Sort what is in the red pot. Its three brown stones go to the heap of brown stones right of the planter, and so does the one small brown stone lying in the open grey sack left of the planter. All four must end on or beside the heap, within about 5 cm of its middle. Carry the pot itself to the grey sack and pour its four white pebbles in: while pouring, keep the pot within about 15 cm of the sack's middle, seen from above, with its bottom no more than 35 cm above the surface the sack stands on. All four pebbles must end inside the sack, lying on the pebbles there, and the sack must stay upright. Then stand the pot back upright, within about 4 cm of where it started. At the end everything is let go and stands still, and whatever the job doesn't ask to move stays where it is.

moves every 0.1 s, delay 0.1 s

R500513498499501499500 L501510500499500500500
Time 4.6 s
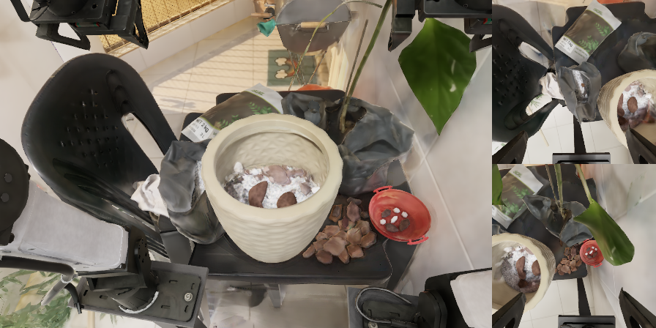C551 R555556341505589545599502484092 L446555357509588546599498484092

R499526497499503499500 L501521499497501500500
R499535495499504499500 L501527499496501500500
R500534492500505498500 L501526497498501501500
R501533492501506497500 L502524497499501501500
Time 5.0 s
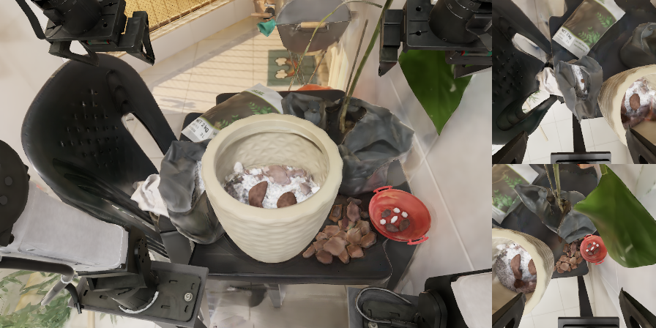C551 R554569340506592540598501482092 L446565358510591540599497485092

R502521494502505497500 L502515496
R503522495502505497500 L502517497499502501500
R503526496502506496500 L502521498499502501500
R503534494501506496500 L502528498498502501500
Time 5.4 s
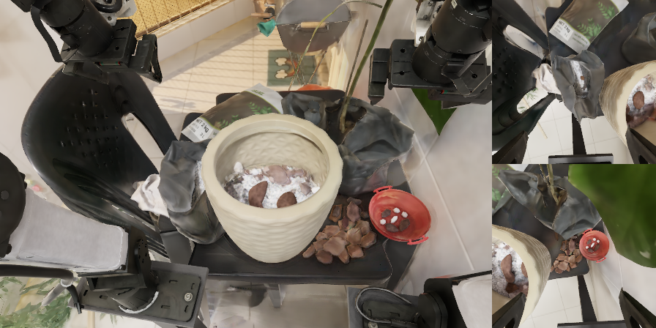C551 R553580339509592538598499479092 L447573357510592537599496484092

R503523495501505497500 L502519498
R504523496502505497460 L502519497499502501460
R503525498503505497460 L502521499499502501460
R504533495501506496460 L502528498498502501465
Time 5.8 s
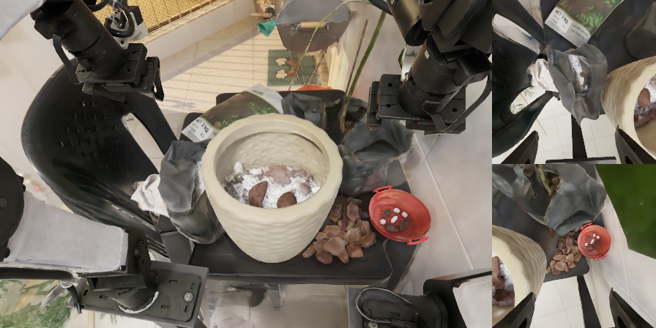C551 R554592337512593536597497475053 L447582356511594533598495483053

R504523496501505496477 L502520498499502501483
R505523497501506496488 L502521498498502502492
R505527500502506496500 L502524500498503502500
R506536498500506496500 L502530499497503502500
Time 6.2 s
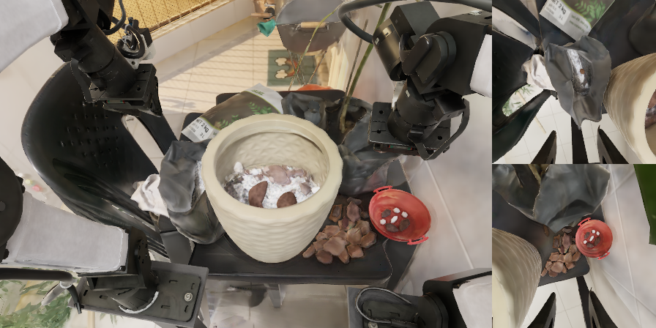C551 R554602336515593534595495470030 L448590356510595530598495482036

R505527497499505496500 L501524498497502501500
R507528498499505496500 L502525499497502501500
R508531501500506497500 L502527501497503501500
R510539499498507496500 L503534499495503501500
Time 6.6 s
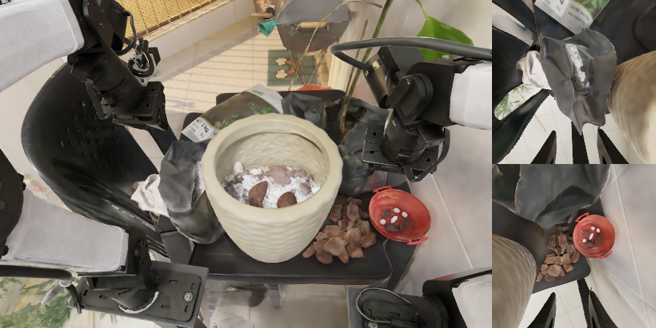C551 R555612335518593532594494467030 L448598356511596527598495481036

R510529497498506496500 L502526498496503501500
R513527499498507496500 L502525499496503501500
R515530503499508497500 L502526501497503502500
R519538501498509496500 L503534500496503502500
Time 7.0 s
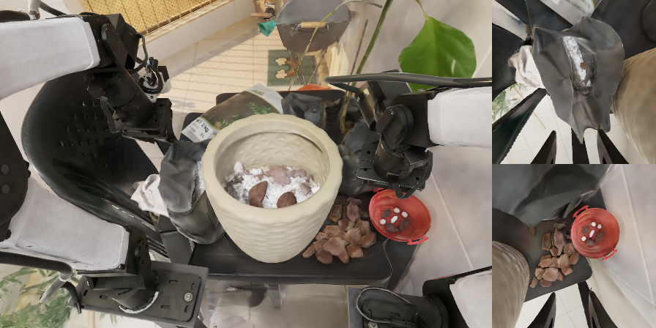C551 R556625335520594529592492462030 L449608356511597522598494480036

R517528498497507496500 L502526498496502501500
R520526498498508496500 L502525499496502501500
R523527503499509497500 L503527502497502501500
R528535501497510497500 L504534501496502501500
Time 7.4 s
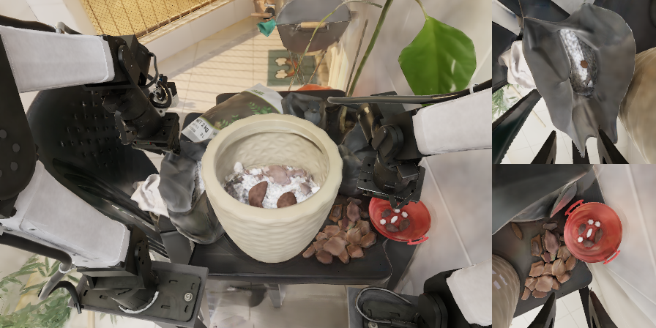C551 R561636335523594525589490456030 L450618356511598519598493479036

R522526498497508497500 L503526498496502501500
R523524496498508497500 L503524499496502501500
R527525497499509496500 L504525502497502501500
R532531495498510496500 L505532502496502501500
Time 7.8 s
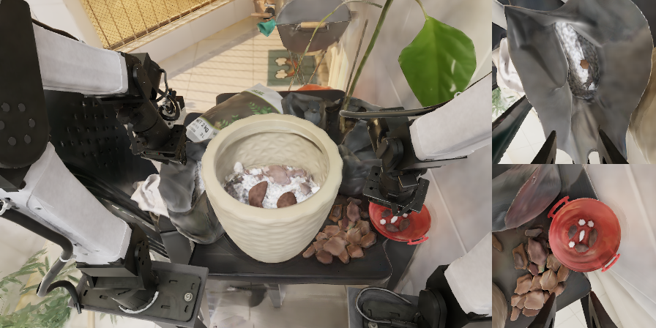C551 R567646336525594521584489447030 L451627357511598515597493477036

R525523493497507496500 L504524499496501501500
R524520496498505496500 L505522501497501501500
R524519501499504496500 L505521504
R525521500498505496500 L506523504498500501500
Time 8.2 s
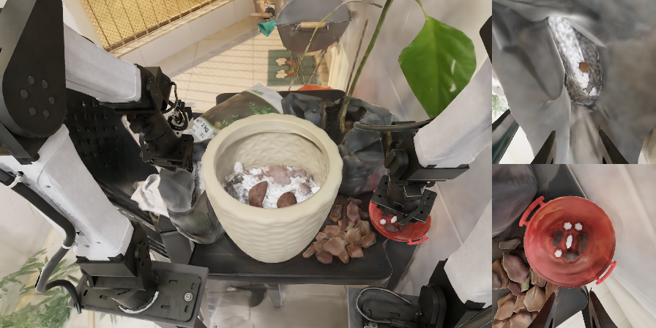C551 R574654335527595518579488440030 L453635358511599513597493476036

R521518499498504496500 L504520500497499501500
R518512505500502496500 L505516503
R516508508500500496500 L505512506
R514506509500500496500 L506511506
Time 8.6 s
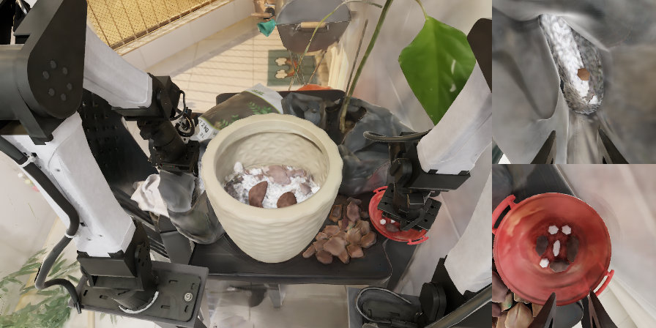C551 R578660333528595514577486438030 L454641358510599510597492476036

R513504512501499496500 L505508507
R513503514502499497500 L505506509
R513503513502500497500 L504505510
R512503513502500497500 L504505512
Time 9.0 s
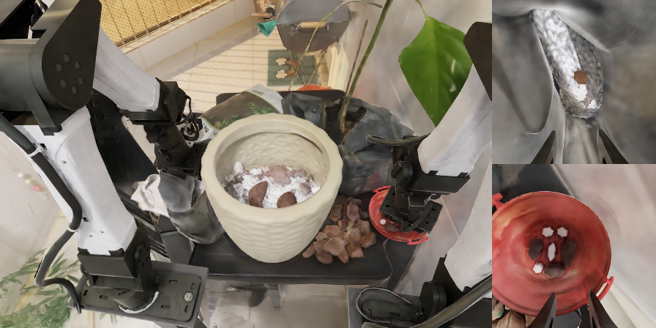C551 R580663333528595513577485438030 L456644358510599508597492476036

R511502513502500497500 L504503512
R509500512502500497500 L504500512
R509498511502500497500 L503498513503500501500
R508497511503500497500 L502497513503500501500
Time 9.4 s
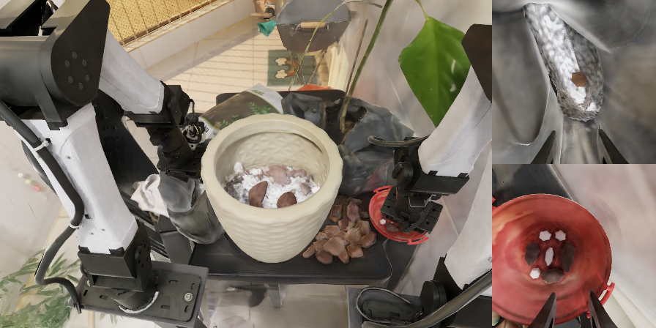C551 R580664333528595513577485438030 L456645358510599507597492476036

R508497511503500497500 L501497513503500501500
R508498510502500497500 L501496513503500500500
R507498508502500497500 L501496512503500500500
R507498508 L501497509
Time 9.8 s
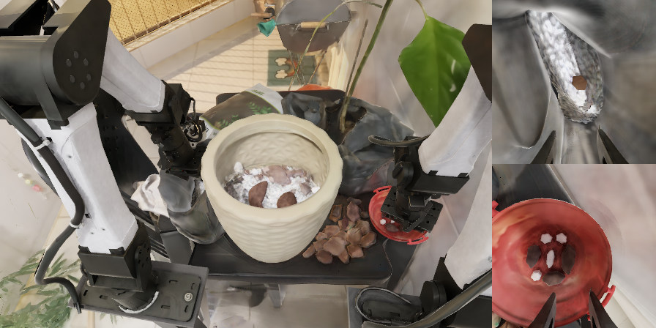C551 R581664335529595514577486438030 L456645360510599508597493476036

R505498505 L501499505
R503499503 L501500502
hold
hold
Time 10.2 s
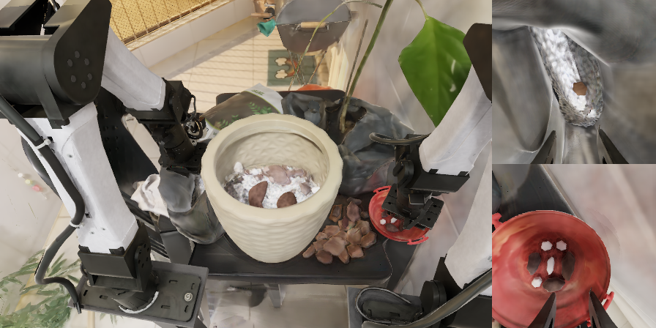C551 R582663336531594515577485438030 L457645361510599510597493476036

hold
hold
R502506503
R505511506
R507516507 L504511506
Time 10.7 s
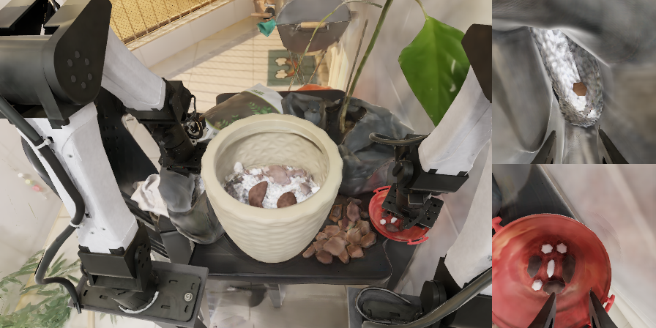C551 R583664337531594516577485438030 L457645361510599510597493476036

R507518506 L508521511
R505519504 L509527511
R503520501 L508527508
R501519499 L504521506
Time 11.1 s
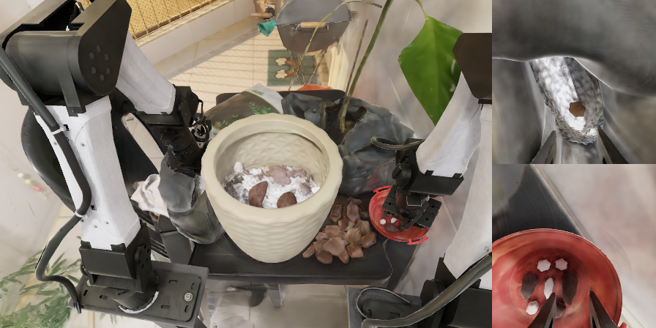C551 R585671340532593516577485437030 L459652365510599510597493475036

R499517497 L502517504
R498512497 L500511501
R498509497 L500508501
R498505498 L500504500
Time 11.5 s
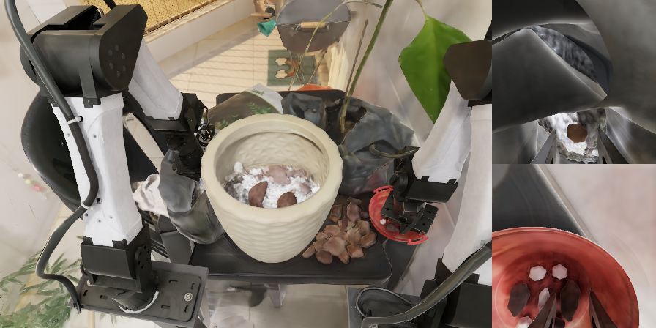C551 R586676339532593516577484438030 L460657367510599510597493476036

R498503499 L500504499
R498503498499500502470 L500505497499500500464
R498503498499500502470 L499504497499500500464
R498503497499500502488 L500504495498500500482
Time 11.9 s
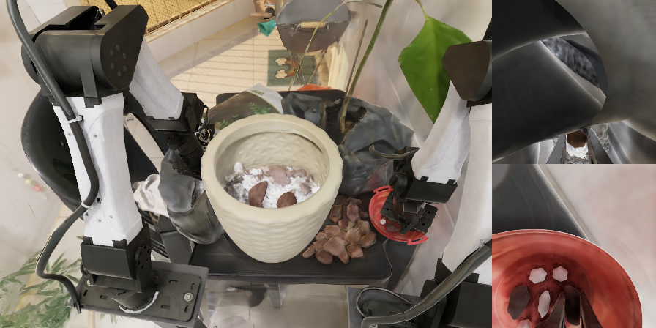C551 R586676340532593516577484438013 L460657368509599511597494476019

R497502497499499502488 L500504495498500500482
R498502497499499502488 L500504496498500500482
R499498501500500501490 L501499499500500500490
R501493505502500500490 L501494502501500499490
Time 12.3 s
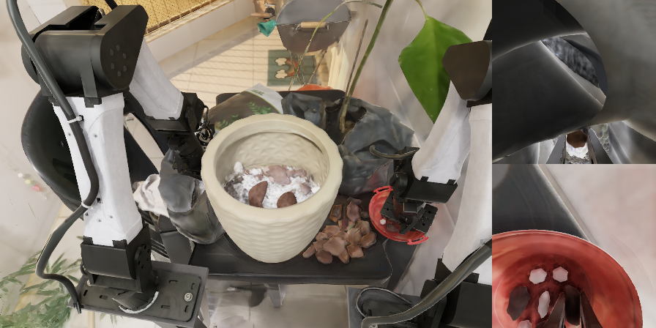C551 R586676340532593516577484438013 L460657368509599511597494476019

R501488505 L501489501
R500484504 L501485501
R500474502 L499475495
R499465502503500500490 L498465490501500500490
R498459498502500501490 L496449486502500500490
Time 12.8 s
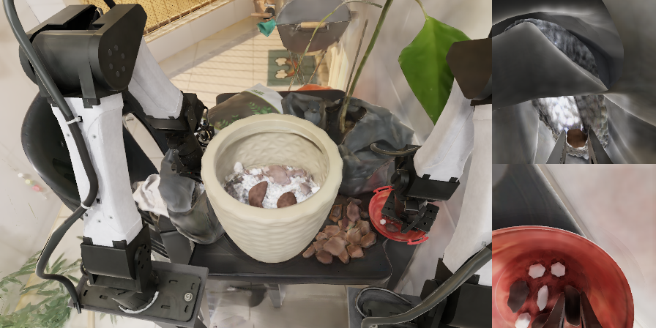C551 R586673339532594514577483438013 L460655365509599508597494476019

R497459495 L494440480502500500490
R498471497 L496447486503500499490
R498483500 L498460495505500499490
R498492498 L499473498503500499490
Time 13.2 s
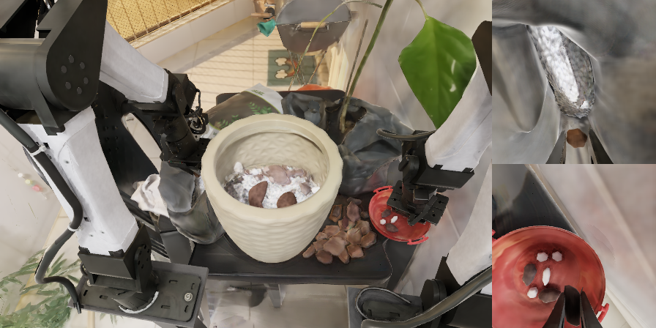C551 R586663339531594515577484438013 L459638360509599507597493476019

R498493497 L499477499503500500490
R498493497 L499476503505500499490
R498493498 L500475508506500499490
R499494500 L500476508506500499490
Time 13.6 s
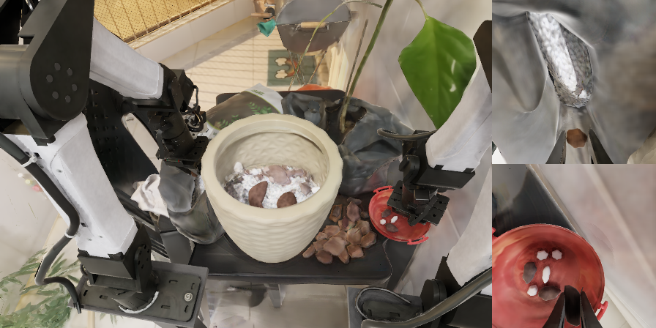C551 R585663338531594515577485438013 L458636357508600505597493477019

R499496501 L500477508506500499490
L500477507506500499490
L500477507506500499490
L500480508506500499490
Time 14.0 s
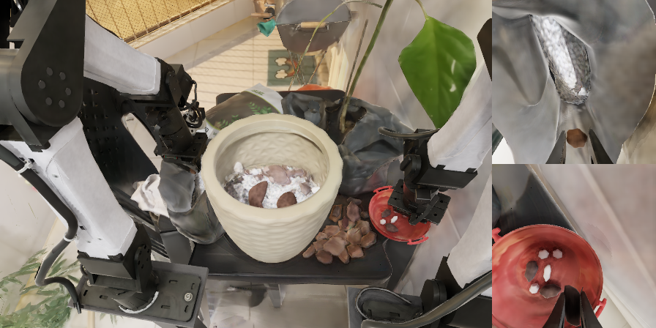C551 R585662338531594516577485438013 L458633357508600505597493477019

L500483508506500499490
L500485507505500499490
L500485507505500499490
L500485507505500499490
L500485507505500499490
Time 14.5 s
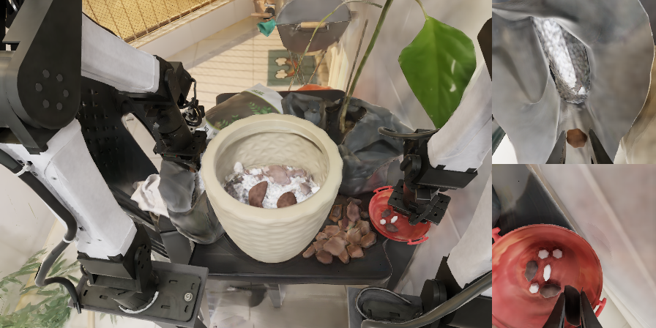C551 R585662338531594516577485438013 L458632357508599506597493477019

L500488507505500500490
L500493504
L499498501
hold
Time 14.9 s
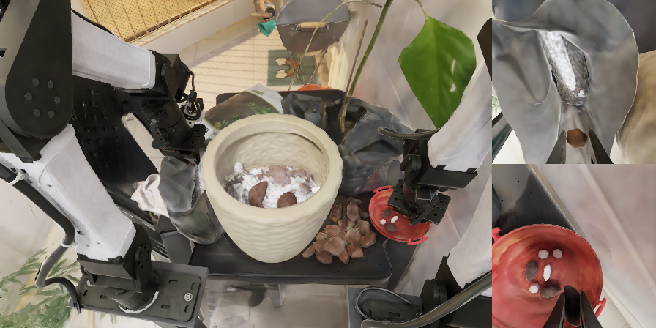C551 R585662338531594516577485438013 L459629359509599510597494476019

hold
R489500498500497503490 L492495495500496500490
R478499496501495506490 L483490491501492501490
R469499496502493509490 L473485486502487501490
R463500498504491510490 L466485479501484502490
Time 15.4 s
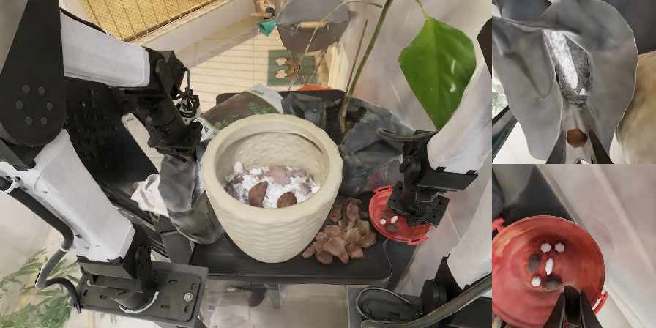C551 R581661336526595517580489441013 L455624359509599514598494481019

R462500498504491511490 L463490473499482502490
R460501498505490512490 L463491473498482503490
R459500500505490513490 L463491473498482503490
R458501499505490513490 L465492474498482503490
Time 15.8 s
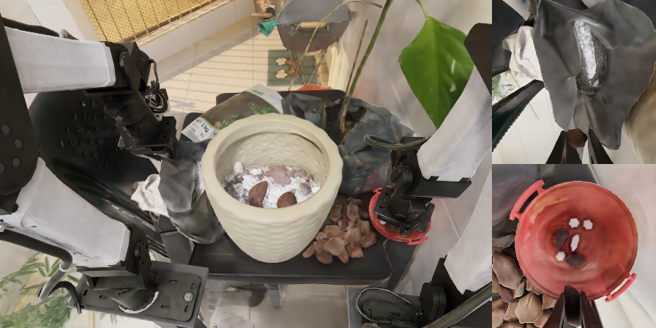C551 R569661334514596523586499449013 L444616352504598518600496500019

R458502499505490513490 L465492474499482503490
R458504498504491513490 L465492473499482502490
R459505496503491513490 L465493473498482502490
R461508496502492512490 L465492474498483502490
